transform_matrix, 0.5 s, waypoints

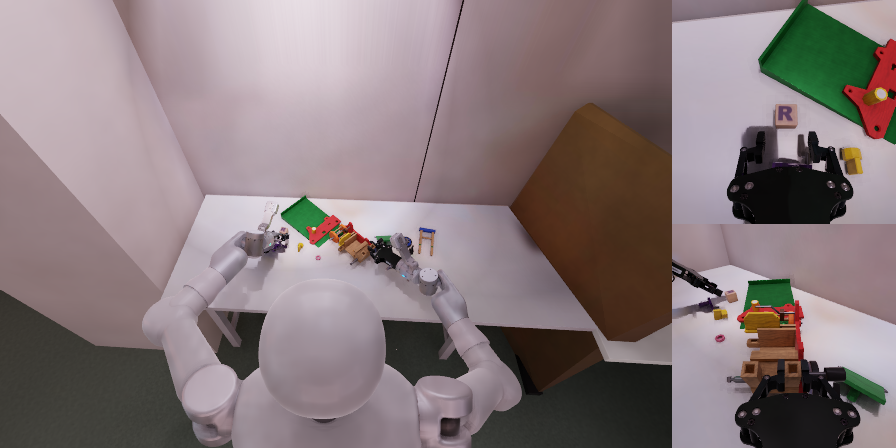R 604 -131 80, 69 69 -21, 70 -71 -1, 18. L 676 246 53, 70 -12 -70, -18 -98 0, 51. Camera -122 -31 1109, 63 4 -78, 4 -100 -1
right matrix: 0.161 0.701 0.695 0.604 0.143 -0.713 0.686 -0.131 0.977 -0.011 -0.215 0.080; gripper: 0.018
left matrix: 0.692 -0.178 0.699 0.676 -0.128 -0.984 -0.123 0.246 0.710 -0.005 -0.704 0.053; gripper: 0.051

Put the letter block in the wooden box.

right matrix: 0.161 0.701 0.695 0.604 0.142 -0.713 0.686 -0.131 0.977 -0.012 -0.215 0.080; gripper: 0.004
left matrix: 0.694 -0.177 0.697 0.691 -0.127 -0.984 -0.124 0.243 0.708 -0.003 -0.706 0.036; gripper: 0.050
